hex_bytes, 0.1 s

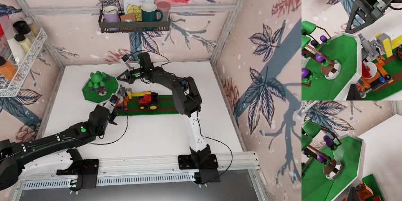R -176 694 611, -96 29 -4, 11 49 86, 0. L -205 693 452, 7 29 96, 85 48 -21, 0. Camera 893, 0 83 55, 100 0 0

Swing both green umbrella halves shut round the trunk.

7C48317DC7EE7CD8E9FF47FB80D7AA7FA8057FDFFF
